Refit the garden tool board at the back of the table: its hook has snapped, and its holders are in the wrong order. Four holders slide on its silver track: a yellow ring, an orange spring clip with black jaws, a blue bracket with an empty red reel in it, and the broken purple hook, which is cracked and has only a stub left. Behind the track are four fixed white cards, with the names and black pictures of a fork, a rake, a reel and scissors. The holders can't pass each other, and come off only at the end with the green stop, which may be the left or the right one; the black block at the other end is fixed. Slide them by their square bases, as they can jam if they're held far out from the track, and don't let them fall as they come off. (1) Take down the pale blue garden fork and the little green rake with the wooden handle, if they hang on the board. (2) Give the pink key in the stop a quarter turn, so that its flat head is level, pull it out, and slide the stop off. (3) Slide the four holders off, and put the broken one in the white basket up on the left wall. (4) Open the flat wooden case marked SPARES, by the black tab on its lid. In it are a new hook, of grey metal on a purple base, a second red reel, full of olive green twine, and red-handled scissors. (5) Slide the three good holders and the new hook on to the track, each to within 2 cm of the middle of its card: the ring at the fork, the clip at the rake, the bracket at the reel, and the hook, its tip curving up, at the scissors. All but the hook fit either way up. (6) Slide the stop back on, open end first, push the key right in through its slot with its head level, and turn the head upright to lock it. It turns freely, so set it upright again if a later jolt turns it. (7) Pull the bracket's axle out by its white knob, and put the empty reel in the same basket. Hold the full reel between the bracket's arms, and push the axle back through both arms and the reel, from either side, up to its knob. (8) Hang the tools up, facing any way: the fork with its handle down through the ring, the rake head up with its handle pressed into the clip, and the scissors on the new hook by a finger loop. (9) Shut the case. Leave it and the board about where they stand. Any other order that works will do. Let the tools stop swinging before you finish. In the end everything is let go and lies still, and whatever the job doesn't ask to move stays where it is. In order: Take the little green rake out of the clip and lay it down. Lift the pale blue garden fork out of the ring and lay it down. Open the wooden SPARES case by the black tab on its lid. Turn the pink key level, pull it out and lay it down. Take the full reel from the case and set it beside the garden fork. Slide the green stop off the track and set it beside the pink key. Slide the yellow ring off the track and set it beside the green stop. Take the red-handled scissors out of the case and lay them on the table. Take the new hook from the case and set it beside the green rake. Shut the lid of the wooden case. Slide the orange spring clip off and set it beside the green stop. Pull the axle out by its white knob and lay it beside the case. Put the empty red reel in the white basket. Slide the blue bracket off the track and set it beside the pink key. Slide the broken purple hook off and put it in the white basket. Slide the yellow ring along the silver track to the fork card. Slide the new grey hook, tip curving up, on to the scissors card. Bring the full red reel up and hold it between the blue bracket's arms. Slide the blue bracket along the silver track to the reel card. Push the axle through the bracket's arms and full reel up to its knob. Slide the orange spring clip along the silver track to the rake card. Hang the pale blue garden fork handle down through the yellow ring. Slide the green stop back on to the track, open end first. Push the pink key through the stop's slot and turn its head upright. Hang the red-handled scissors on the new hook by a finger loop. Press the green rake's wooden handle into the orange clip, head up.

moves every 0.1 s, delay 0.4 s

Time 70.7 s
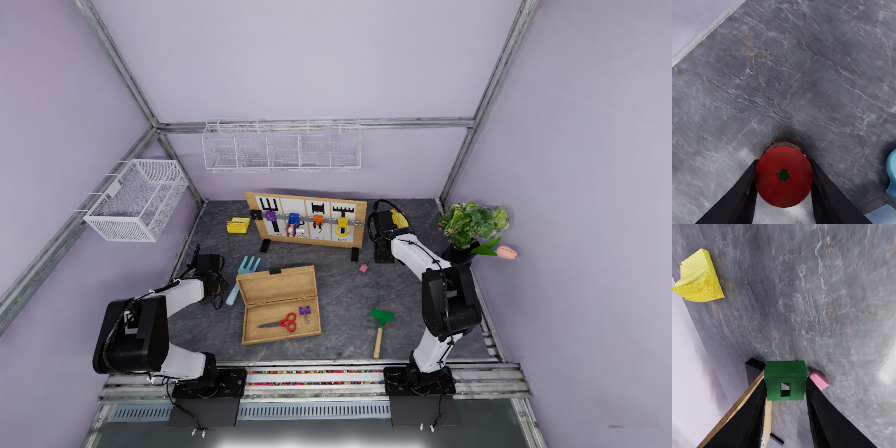C551 R534702382501594535494535406038 L387723348463587533569502572047

R502520476482498499500
R502518479487499499500
R501515484491499499500
R502512487492500499500
